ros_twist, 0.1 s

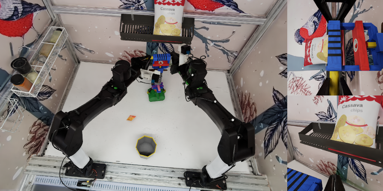R 509 -91 365, 88 48 1, 48 -88 0, 0. L 469 27 366, 83 -56 -1, -1 0 -100, 13. Camera -92 14 935, 53 3 -85, 8 -100 1

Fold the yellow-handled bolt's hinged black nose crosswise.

right_twist: {linear: {x: -0.026, y: -0.033, z: -0.007}, angular: {x: 0.00, y: 0.00, z: 0.00}}
right_gripper: {position: 0.000}
left_twist: {linear: {x: 0.000, y: 0.000, z: 0.000}, angular: {x: 0.00, y: 0.00, z: 0.00}}
left_gripper: {position: 0.000}
